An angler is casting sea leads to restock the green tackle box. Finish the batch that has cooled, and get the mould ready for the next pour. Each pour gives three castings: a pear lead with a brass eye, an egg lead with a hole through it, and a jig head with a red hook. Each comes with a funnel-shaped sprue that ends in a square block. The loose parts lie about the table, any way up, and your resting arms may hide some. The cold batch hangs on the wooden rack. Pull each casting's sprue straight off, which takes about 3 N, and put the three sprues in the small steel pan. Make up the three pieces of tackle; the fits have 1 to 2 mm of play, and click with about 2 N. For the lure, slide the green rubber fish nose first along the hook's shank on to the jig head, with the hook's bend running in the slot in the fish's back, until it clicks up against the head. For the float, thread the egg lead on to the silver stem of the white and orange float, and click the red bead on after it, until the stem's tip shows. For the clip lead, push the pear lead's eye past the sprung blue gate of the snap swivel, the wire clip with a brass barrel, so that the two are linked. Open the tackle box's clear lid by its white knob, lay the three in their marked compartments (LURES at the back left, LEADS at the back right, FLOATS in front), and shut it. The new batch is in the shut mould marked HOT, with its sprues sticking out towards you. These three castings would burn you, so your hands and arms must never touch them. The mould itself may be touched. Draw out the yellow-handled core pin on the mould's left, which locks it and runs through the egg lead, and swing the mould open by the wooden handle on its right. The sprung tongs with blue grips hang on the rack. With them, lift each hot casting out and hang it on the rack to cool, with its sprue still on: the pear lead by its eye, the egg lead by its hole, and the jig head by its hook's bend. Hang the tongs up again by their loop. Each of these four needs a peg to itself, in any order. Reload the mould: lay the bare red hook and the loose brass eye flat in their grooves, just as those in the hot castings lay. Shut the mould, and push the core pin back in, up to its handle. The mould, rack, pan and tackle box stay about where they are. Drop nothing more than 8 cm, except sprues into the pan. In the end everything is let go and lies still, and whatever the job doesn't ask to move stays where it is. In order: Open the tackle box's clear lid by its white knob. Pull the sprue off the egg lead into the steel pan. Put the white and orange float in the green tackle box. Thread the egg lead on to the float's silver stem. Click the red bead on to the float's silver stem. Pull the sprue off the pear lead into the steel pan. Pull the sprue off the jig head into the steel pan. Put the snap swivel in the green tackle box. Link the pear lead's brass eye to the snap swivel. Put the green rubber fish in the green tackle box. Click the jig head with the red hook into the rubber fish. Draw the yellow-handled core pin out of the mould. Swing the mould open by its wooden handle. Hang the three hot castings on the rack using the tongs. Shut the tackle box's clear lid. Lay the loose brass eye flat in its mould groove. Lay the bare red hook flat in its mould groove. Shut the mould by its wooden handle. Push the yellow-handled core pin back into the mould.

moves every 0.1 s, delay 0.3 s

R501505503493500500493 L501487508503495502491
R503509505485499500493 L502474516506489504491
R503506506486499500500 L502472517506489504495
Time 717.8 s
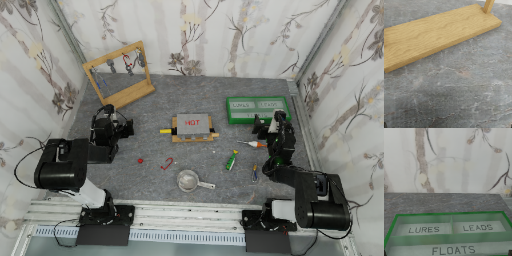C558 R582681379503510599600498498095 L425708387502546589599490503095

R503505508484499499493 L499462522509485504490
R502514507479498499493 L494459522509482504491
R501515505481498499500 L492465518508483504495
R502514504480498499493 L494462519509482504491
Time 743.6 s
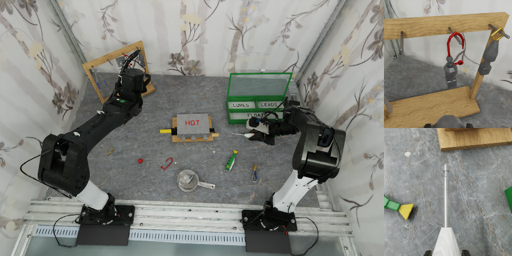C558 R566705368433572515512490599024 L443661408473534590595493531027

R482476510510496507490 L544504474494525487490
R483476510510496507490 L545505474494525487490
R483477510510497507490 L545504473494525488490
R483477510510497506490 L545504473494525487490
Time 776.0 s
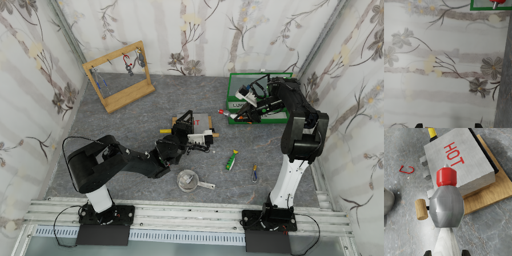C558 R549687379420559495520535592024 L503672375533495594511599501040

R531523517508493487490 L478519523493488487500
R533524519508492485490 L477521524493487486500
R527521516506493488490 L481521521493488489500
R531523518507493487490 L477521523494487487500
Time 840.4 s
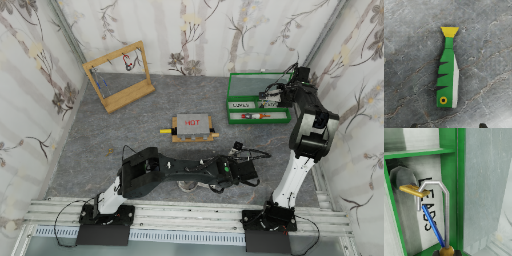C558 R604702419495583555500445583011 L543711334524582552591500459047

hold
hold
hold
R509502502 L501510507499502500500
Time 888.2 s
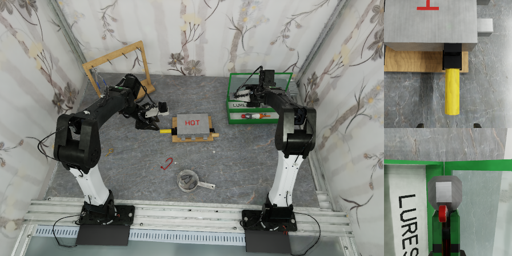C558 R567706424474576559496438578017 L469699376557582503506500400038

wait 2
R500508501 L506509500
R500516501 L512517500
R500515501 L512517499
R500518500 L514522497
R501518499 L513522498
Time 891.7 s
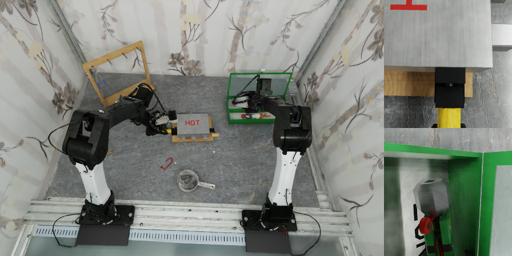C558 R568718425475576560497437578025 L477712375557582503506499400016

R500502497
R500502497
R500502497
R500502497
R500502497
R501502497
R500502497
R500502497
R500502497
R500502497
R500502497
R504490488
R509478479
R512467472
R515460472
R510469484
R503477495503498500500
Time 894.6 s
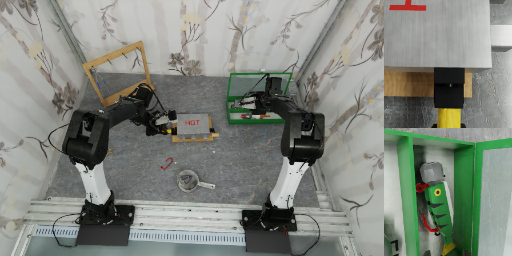C558 R572706415475577559497438579025 L477712375557582503506499400016

R500503498
R500503498
R500503498
R500503498
R500503498
R500503498
R500503498
R493497489497507504508
R485490479496513507508
R479484471495518510514
R478479470495521511510
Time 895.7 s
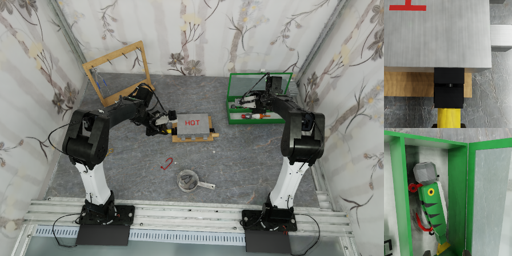C558 R572706416475576560497438578026 L477712375557582503506499400016

R482480472494524512514
R486486471493526512509
R487491469491527512505
R486494467491527512500
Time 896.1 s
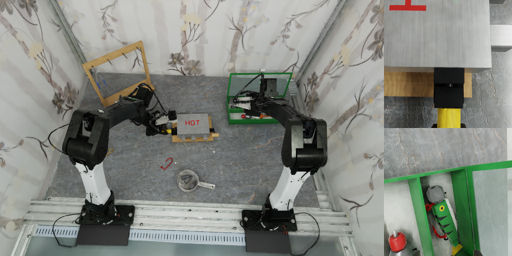C558 R564699408476576561513441579043 L477712375557582503506499400016

R487494468491527512500
R487495468491528512500
R488496469491528512500
R488498468491528511500
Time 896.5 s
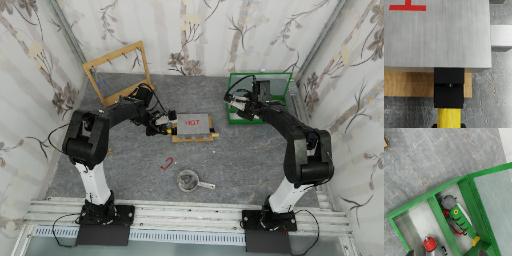C558 R557693399480576562537448577049 L477712375557582503506499400016

R489499467491528511500
R489500467491528511500
R490500468491528511500
R490501468491529511500
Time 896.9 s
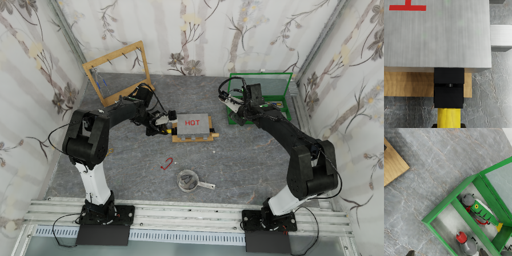C558 R549689390484578561560459569049 L477712375557582503506499400016

R490503468491529511500
R490503468492529510500
R491502469492529510500
R491502470493529510500
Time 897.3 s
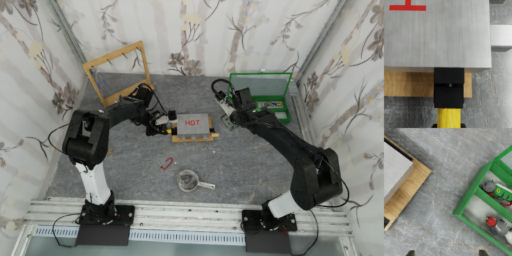C558 R542687380487581558578472556049 L477712375557582503506499400016

R498501481495522507500
R498500484497521506500
R498499486498520506500
R494497485498519505500
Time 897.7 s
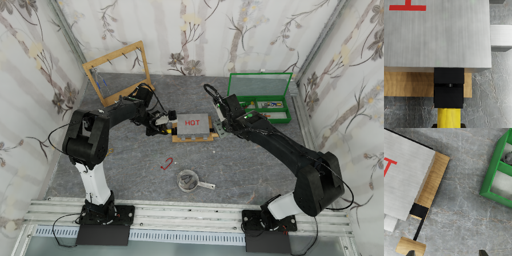C558 R536688370491584553591486539049 L477712375557582503506499400016

R498497491499514504500
R500496494500513503500
R501496496501512502500
R498495495501511502500
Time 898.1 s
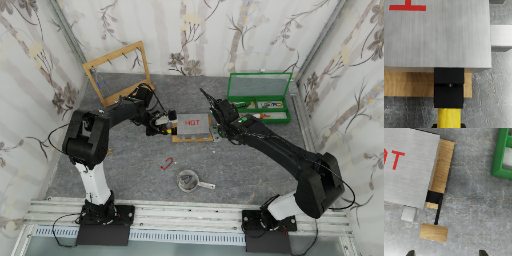C558 R532689364493586550597493525049 L477712375557582503506499400016

R498495496501510502500
R499494497501510502500
R499495497501509501500
R499495497501509501500
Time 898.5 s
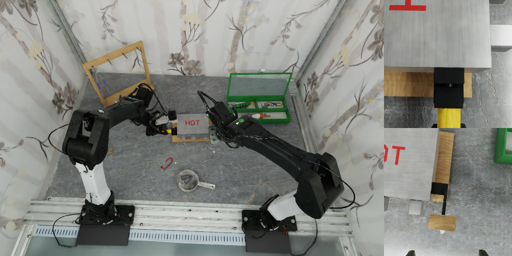C558 R531689361494587549599498516049 L477712375557582503506499400016

R501495499502507500500
R503496502502505499500
R504496504503504498500
R504495505503503498500
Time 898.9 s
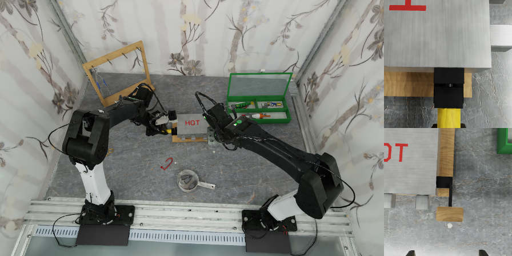C558 R529689358494588547600501510049 L477712375557582503506499400016

R503495505503502498500
R503495505503502498500
R502496504503501498500
R502498503
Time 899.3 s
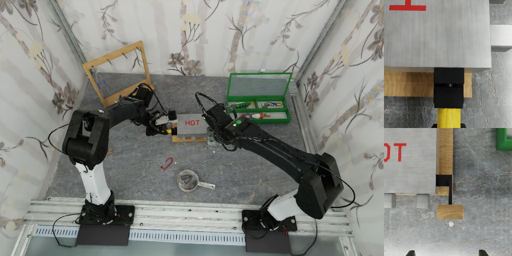C558 R529689358495588547600502507049 L477712375557582503506499400016

hold
hold
hold
hold
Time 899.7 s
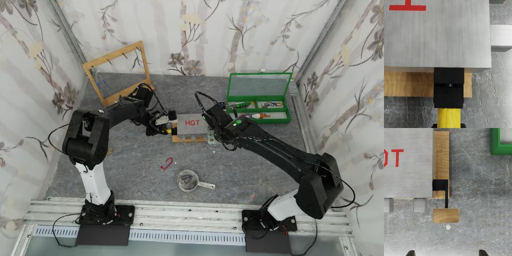C558 R530688359497587550600500506049 L477712375557582503506499400016

hold
R499509505
R498518510499500500500
R498519510
R499526510
R500528509
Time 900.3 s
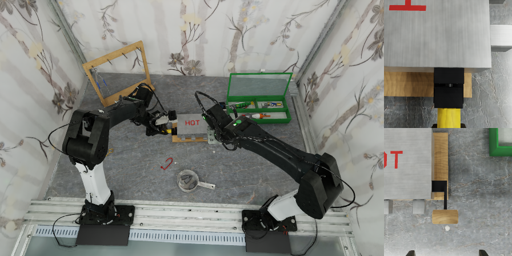C558 R530687359497586551600500506049 L477712375557582503506499400016

R500529509
R499524506
R499521505
R499519505
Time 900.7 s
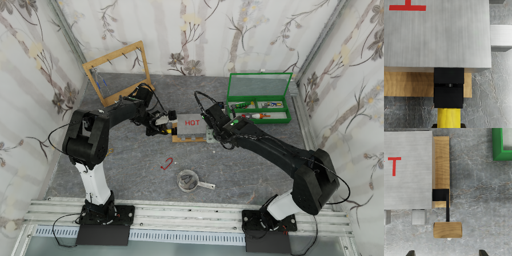C558 R529691363498586551600500505049 L477712375557582503506499400016

R500521505
R500523504497499500500
R500523503497499500500
R499522503497499500500
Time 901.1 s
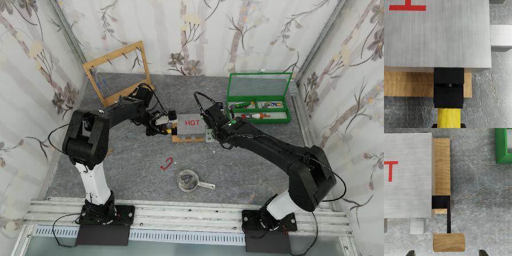C558 R529694365497585552600500505049 L477712375557582503506499400016

R499520502497499500500
R500518500497498500500
R501516499496498500500
R502514498496499500500
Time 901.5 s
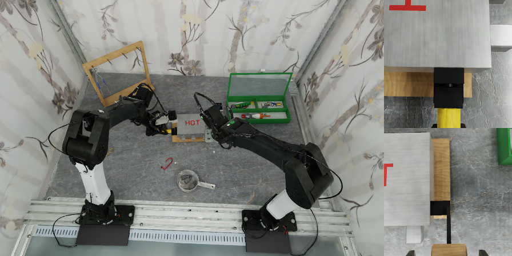C558 R529697366498585552600500504049 L477712375557582503506499400016

R501514498496499500500
R501514498496499499500
R501512498497499499500
R501508498
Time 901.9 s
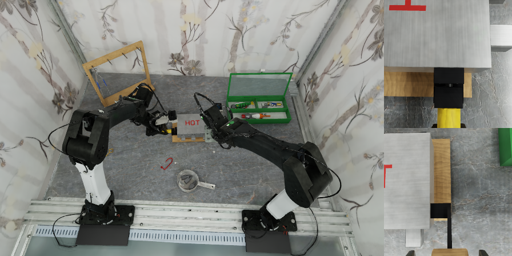C558 R529698367497585552600500504049 L477712375557582503506499400016

R500503499
hold
hold
R501500500500500500460
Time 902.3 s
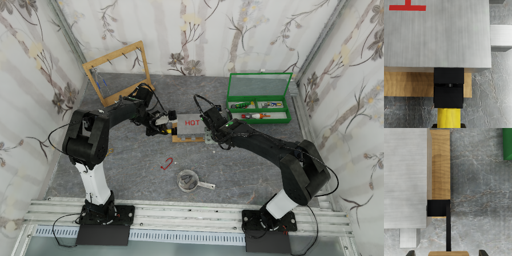C558 R529701366498587549600500505049 L477712375557582503506499400016

R501500500500500500460
R500500500500500500469
R498500499500499501471
R499500499500499501471
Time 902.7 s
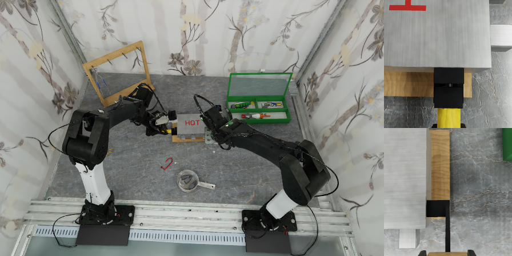C558 R529701366498587550600499505031 L477712375557582503506499400016

R499500499500500501471
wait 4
L488500500
L477500499
L479500499
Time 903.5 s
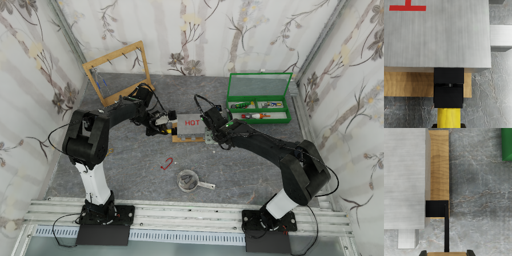C558 R529701366498587550600499505030 L477711375557582503506499400016

L475501498
L476500498
L475500498
L480500498
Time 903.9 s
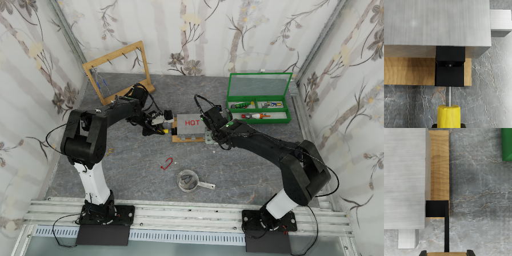C558 R529701366498587550600499505030 L473712375559581502506498400016

L483500498502500503490
L484499499502500503490
L484499500501500503490
L483499500
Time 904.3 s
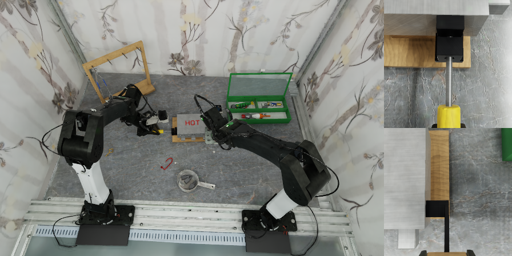C558 R529701366498587550600499505030 L468712375559581502505498400016

L484499499
L484499499
L485499499
L488499499
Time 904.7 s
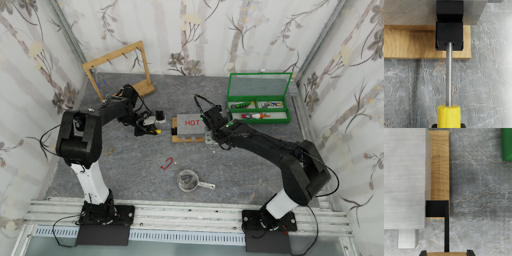C558 R529701366498587550600499505030 L465712375559581502505499400016

L491499500
L493499500
L493499500
L493499500
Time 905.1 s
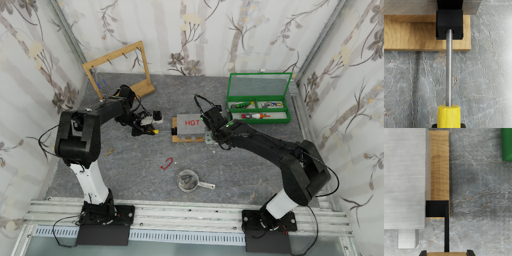C558 R529701366498587550600499505030 L463712375559581502505499400016

L493499500
L494499500
L495499500
L497499500
L498500501
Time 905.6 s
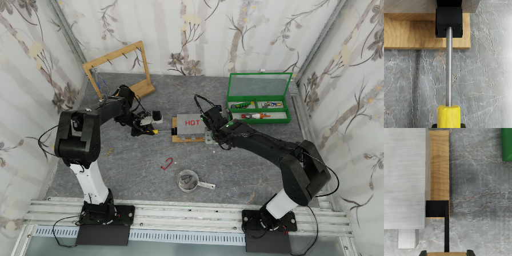C558 R529701366498587550600499505030 L462712375558581502505499400016

hold
hold
R500486504502500500490
R500472508505500500490
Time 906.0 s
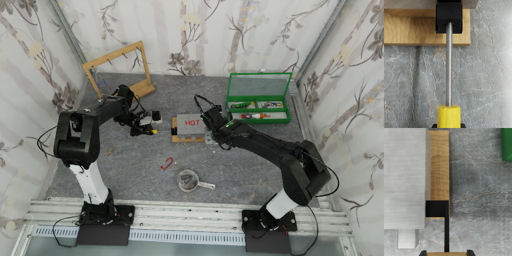C558 R529701366498587550600499505030 L461711374557582502505499400016

R499460515508500500490
R498449521511500501490
R498443530513500501490
R497440537516500501490
R496439545518500502490
R496443550520500502490
